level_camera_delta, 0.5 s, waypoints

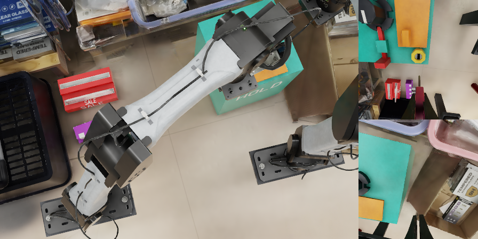R 286 835 378, -8 99 12, 83 0 55, 5. L 99 823 225, 1 100 4, 37 3 -93, 9. Camera 1157, 0 99 17, 100 0 0

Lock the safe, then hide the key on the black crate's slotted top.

R500500500500500500499 L348537474532437502491
